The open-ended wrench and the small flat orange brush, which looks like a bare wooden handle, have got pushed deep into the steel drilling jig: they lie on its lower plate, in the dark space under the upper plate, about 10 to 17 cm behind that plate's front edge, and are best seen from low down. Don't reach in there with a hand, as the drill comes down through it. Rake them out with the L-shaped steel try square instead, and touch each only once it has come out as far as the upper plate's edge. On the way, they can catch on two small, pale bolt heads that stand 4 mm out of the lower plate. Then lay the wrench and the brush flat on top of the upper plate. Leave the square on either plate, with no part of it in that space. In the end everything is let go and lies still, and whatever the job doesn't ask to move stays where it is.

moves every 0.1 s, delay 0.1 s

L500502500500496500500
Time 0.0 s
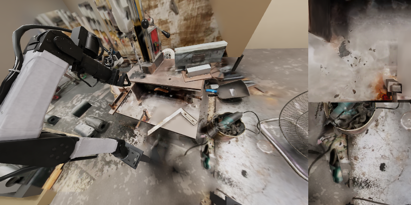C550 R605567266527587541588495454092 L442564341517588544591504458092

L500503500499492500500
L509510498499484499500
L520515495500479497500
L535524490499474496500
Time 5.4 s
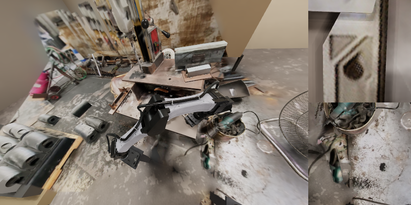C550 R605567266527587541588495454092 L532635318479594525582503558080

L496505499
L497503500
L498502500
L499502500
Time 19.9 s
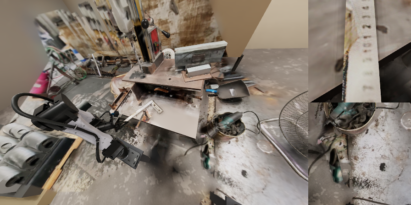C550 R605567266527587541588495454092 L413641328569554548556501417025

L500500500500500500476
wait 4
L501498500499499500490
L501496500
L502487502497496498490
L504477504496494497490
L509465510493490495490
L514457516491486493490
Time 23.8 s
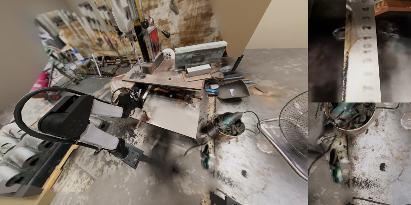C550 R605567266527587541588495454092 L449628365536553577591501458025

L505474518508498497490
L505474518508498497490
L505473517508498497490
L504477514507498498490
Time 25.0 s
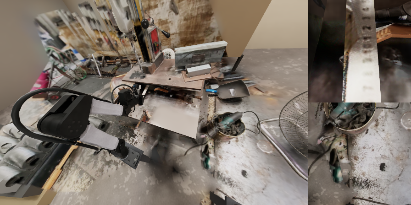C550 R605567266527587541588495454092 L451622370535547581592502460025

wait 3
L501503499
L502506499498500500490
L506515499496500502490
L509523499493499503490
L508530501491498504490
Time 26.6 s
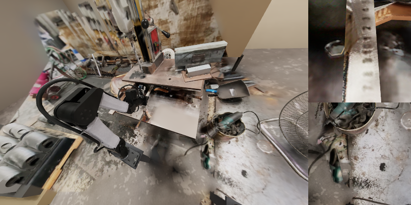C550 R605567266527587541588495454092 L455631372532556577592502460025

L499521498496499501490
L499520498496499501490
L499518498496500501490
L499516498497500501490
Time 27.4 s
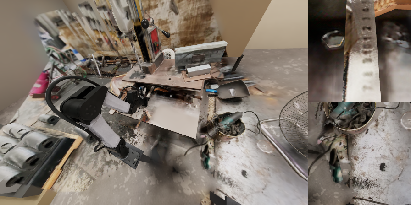C550 R605567266527587541588495454092 L455635372531557576592502461025

L499513497497500501490
L499511497497500501490
L499506498
L499505498
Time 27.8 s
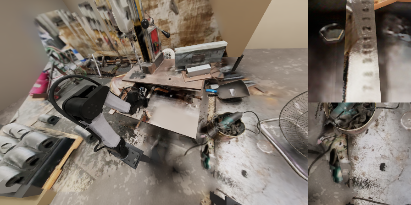C550 R605567266527587541588495454092 L455637372531558575592502461025

L499505498
L499504498
L499504498
L499504498
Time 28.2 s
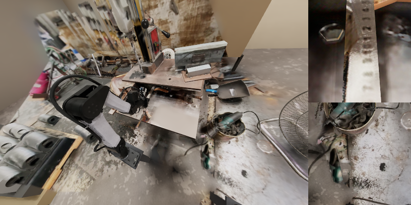C550 R605567266527587541588495454092 L455637372531558575592502461025

L499503498
L499503498
L499503498
L499503498
L499503498
L499503498
L499503498
L499503498
L499503498
L499503498
L500502498
L500502498
L499502499
L499502496499501501506
L499501493499503501500
L495500486499506501500
L492499479499509501500
L488499472499511501500
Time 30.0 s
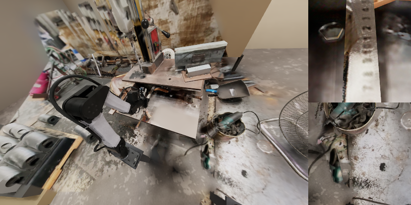C550 R605567266527587541588495454092 L454637371532559574591502459025

L486498470499512501500
L485498470500512501500
L485497470500512500500
L485497470501511500500
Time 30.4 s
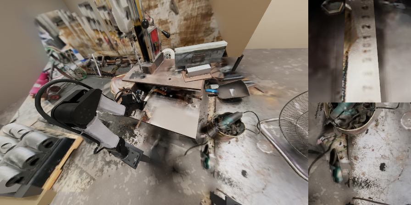C550 R605567266527587541588495454092 L448637364537561570588502452025

L486496470501511499500
L488496470502510499500
L489496471502509499500
L491496471502509499500
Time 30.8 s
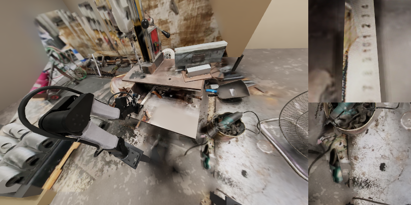C550 R605567266527587541588495454092 L442637358540562568585502447025

L492496472503509499500
L493495473503509498500
L493495473503509498500
L495495473503509499500
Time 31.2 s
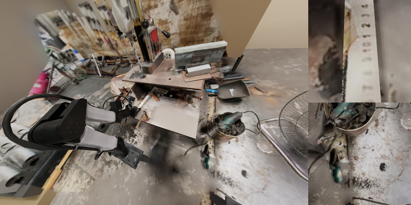C550 R605567266527587541588495454092 L437637351543562566583502444025

L498495475504509499500
L501495479504508498500
L502495482504507498500
L503495484503505498500
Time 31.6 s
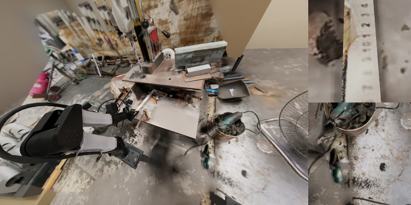C550 R605567266527587541588495454092 L433637345545563564581502441025

L503495485503505498500
L503496486503504497500
L502496487503504497500
L502496487502503497500
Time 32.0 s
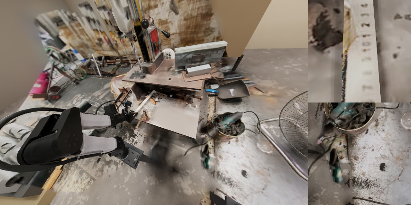C550 R605567266527587541588495454092 L432637341546563563580502440025

L502496488502502497500
L503496491502502498500
L504497493502502498500
L504497494503502498500
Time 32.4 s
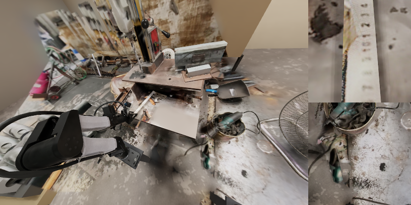C550 R605567266527587541588495454092 L431637339546563562580501440025

L504497495503502498500
L505497494502502498500
L505497495502502498500
L504497496502502498500
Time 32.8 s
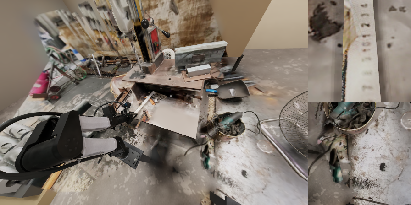C550 R605567266527587541588495454092 L431637339546563563580502440025

L504497497502502498500
L504497499502502498500
L503497500
L502497501
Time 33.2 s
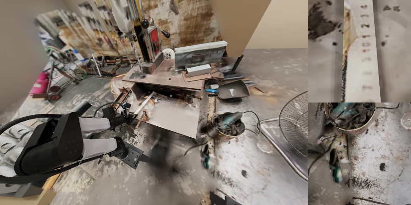C550 R605567266527587541588495454092 L432637338548562563579501439025

L501498501
L500498502
hold
L499499502
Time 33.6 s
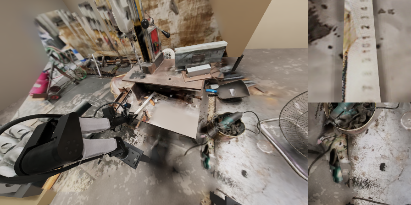C550 R605567266527587541588495454092 L432636337549560563578501438025

hold
L499499502
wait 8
L497499500501502501500
L496498498503505503500
L487497496504508504500
L479496494505509505500
L473497492506509506500
L471498492507509507500
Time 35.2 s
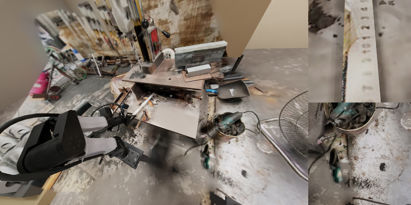C550 R605567266527587541588495454092 L428636335552561560576499435025

L469499493506510508500
L467500494505510509500
L465501498503511510500
L465503501502513511500
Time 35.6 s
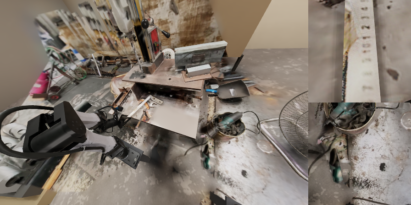C550 R605567266527587541588495454092 L419635332554562557573499432025

L464504503500514511500
L462506502499514512500
L462507501497513512500
L462507501496513511500
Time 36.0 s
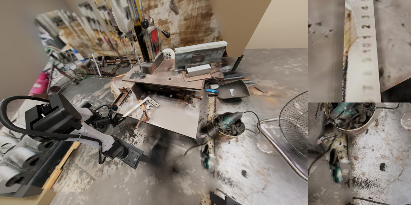C550 R605567266527587541588495454092 L409634334558564550565500424025

L466508495495509510500
L470508488495505509500
L478508476495498508500
L484508469494494507500
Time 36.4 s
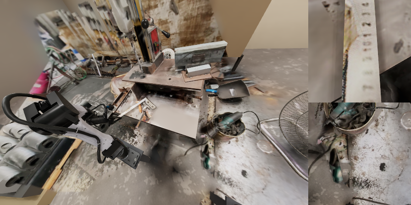C550 R605567266527587541588495454092 L400634334558568545561501421025

L490507463493491506500
L496506460493490506500
L498506461493490506500
L499507464493491505500
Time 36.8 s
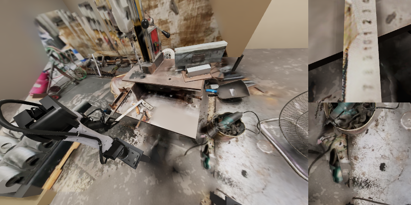C550 R605567266527587541588495454092 L397634325550571550570501429025

L499507469493493505500
L499507473494494504500
L500506475494495503500
L500506478494496503500
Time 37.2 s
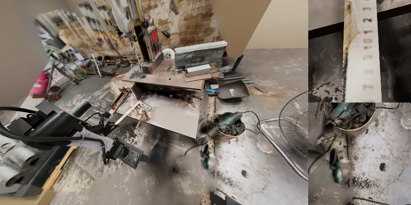C550 R605567266527587541588495454092 L397634318542573554577502437025

L501506480494497503500
L502506481495497503500
L502505483495498502500
L502505483495498502500
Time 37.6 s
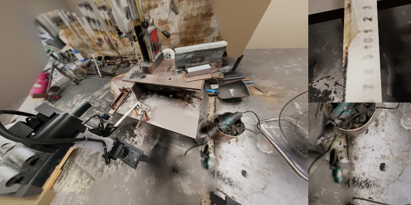C550 R605567266527587541588495454092 L397634314539574556581502441025

L502505483495497502500
L502505485495498502500
L502505488495500501500
L502505490496501501500
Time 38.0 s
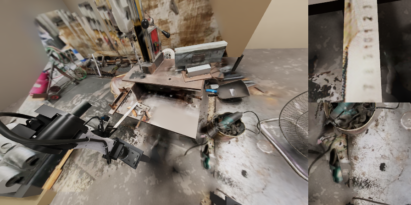C550 R605567266527587541588495454092 L397634312536574556583502444025

L502505491496501501500
L502505491496501501500
L502505491496501501500
L502505492496501501500
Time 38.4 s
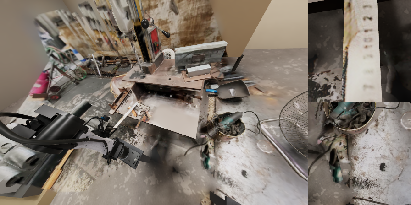C550 R605567266527587541588495454092 L397634312536575556583502445025

L502504494497502501500
L502503495497502501500
L502503496498502501500
L502502497
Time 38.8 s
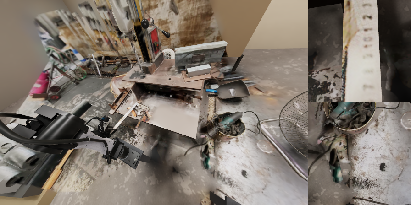C550 R605567266527587541588495454092 L397634311535575556583502445025

L502502498
L502501499
L502501499
L502501500
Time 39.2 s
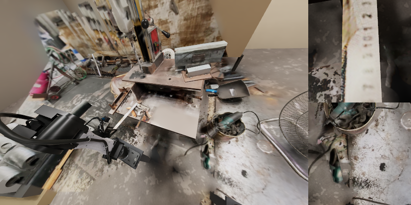C550 R605567266527587541588495454092 L397635310535577554583502444025

L502500500
L502500500
L502500500
hold
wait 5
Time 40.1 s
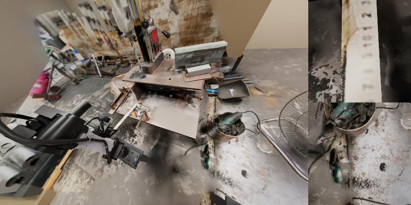C550 R605567266527587541588495454092 L397635310535577554582502443025

hold
L501500501500499499490
L501499502
L501497503
L501495505499498499490
L500487507
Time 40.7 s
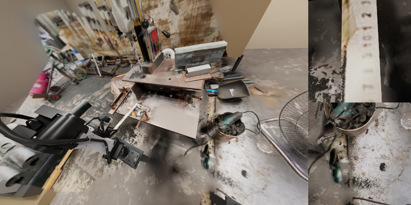C550 R605567266527587541588495454092 L398635310535577553582501443025

L498479509
L490470512501497500490
L479462518504495502490
L466465528506492502490
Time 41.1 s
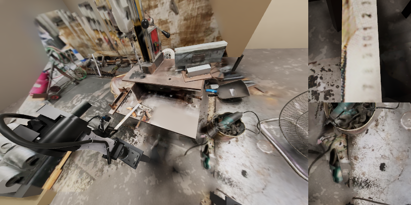C550 R605567266527587541588495454092 L400632308539579547581495441025

L456471534507490502490
L463478531507490500490
L465485532506490499490
L464488536507490499490
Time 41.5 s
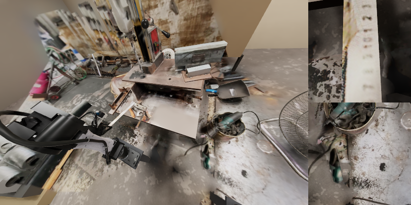C550 R605567266527587541588495454092 L391627313535581548583497444025

L464488536507490499490
L467491534507491498490
L471495532507492499490
L476496529507493499490
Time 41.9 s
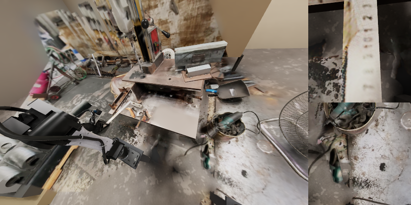C550 R605567266527587541588495454092 L383628318533581549585497447025

L481498523507493499490
L485500518506494499490
L487502516506495499490
L490500514505495499490
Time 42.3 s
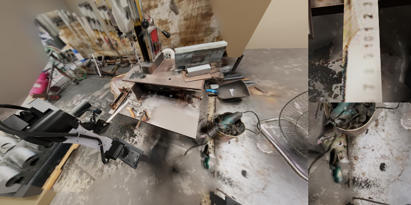C550 R605567266527587541588495454092 L379631322532580551585499448025

L492500512504495499490
L493501511504495499490
L493503510503495499490
L494504510503496498490
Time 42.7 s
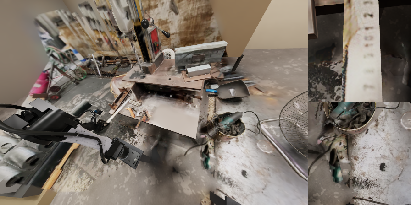C550 R605567266527587541588495454092 L379633323531579553586500448025

L494503509503496499490
L494502509503496499490
L494501509503496499490
L494500509503496499490
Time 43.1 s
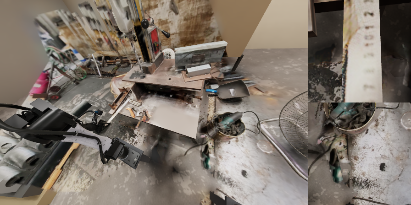C550 R605567266527587541588495454092 L379635323532579553586500449025

L494499509502496499490
L494498508502496499490
L494498508502496499490
L494498508502496499490
L494497508502496499490
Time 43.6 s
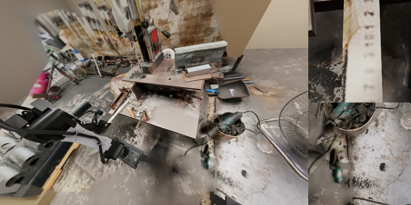C550 R605567266527587541588495454092 L379636323532579553586500449025

L494497507502496499490
L495496506502497499490
L497496505
L498496504
